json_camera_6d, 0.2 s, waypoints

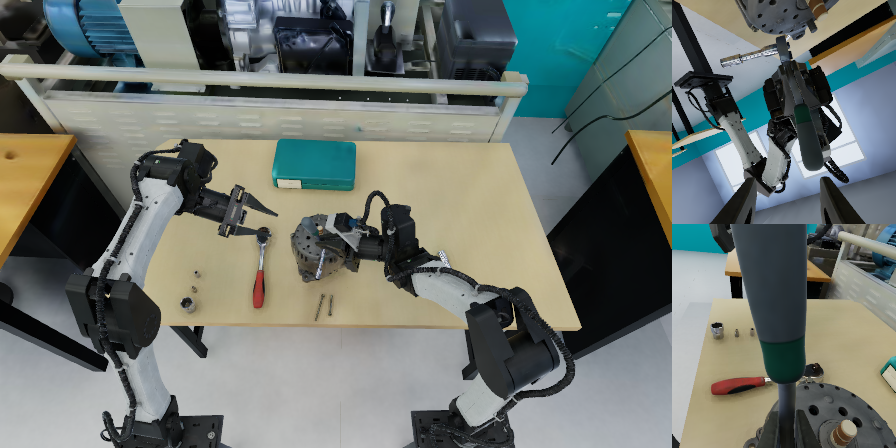R -32 39 878, -94 -9 32, 24 -87 44, 10. L -136 0 801, 90 31 30, 29 -95 11, 39. Camera 948, 1 -56 -83
{"right": {"position": [-0.032, 0.039, 0.878], "rotation": [-0.237, -0.489, -0.839, 0.235, -0.867, 0.439], "gripper": 0.010}, "left": {"position": [-0.136, 0.000, 0.801], "rotation": [-0.322, 0.010, 0.947, 0.294, -0.949, 0.110], "gripper": 0.039}}

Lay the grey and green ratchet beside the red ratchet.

{"right": {"position": [-0.047, 0.026, 0.843], "rotation": [-0.131, -0.316, -0.940, 0.173, -0.941, 0.292], "gripper": 0.000}, "left": {"position": [-0.119, 0.002, 0.798], "rotation": [-0.297, 0.109, 0.948, 0.282, -0.939, 0.197], "gripper": 0.038}}
